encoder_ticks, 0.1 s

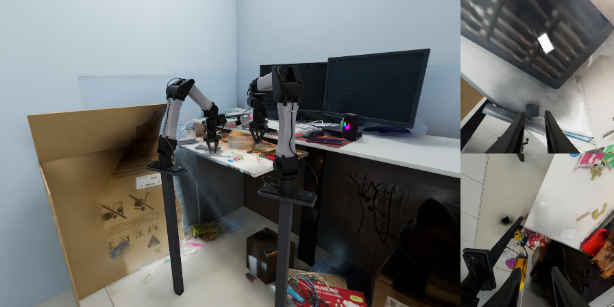R joints 44 91 81 -78 0 -51, 199 -106 158, -1 2 -100, 100 10 0, 42. L joints -13 108 68 -49 1 -51, 324 239 22, 1 0 -100, 61 -79 1, 27. Camera -828 -527 450, 83 46 -31, 48 -88 -2
2552,3086,2964,1164,2043,1468,42,1900,3274,2826,1490,2056,1472,27

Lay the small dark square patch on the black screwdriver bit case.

2552,3086,2964,1164,2043,1468,42,1904,3297,2823,1500,2054,1465,27
